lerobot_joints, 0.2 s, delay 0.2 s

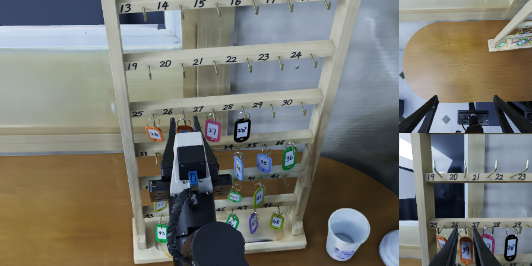R joints 36 106 67 63 29 -12, 470 17 361, 93 9 35, 10 -100 1, 26. L joints 14 77 99 -84 6 12, 272 278 321, 48 1 -88, 1 -100 -1, 93. Camera -4 4 949, 62 -1 -78, 0 -100 1
{"right_j1.pos": 36.4, "right_j2.pos": 106.4, "right_j3.pos": 66.9, "right_j4.pos": 62.6, "right_j5.pos": 28.6, "right_j6.pos": -11.9, "right_grip.pos": 28, "left_j1.pos": 13.8, "left_j2.pos": 76.6, "left_j3.pos": 98.6, "left_j4.pos": -84.0, "left_j5.pos": 5.9, "left_j6.pos": 12.0, "left_grip.pos": 100}

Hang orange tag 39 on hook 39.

{"right_j1.pos": 36.2, "right_j2.pos": 106.4, "right_j3.pos": 66.9, "right_j4.pos": 62.2, "right_j5.pos": 28.2, "right_j6.pos": -11.5, "right_grip.pos": 16, "left_j1.pos": 13.8, "left_j2.pos": 76.6, "left_j3.pos": 98.6, "left_j4.pos": -84.0, "left_j5.pos": 5.9, "left_j6.pos": 12.0, "left_grip.pos": 100}
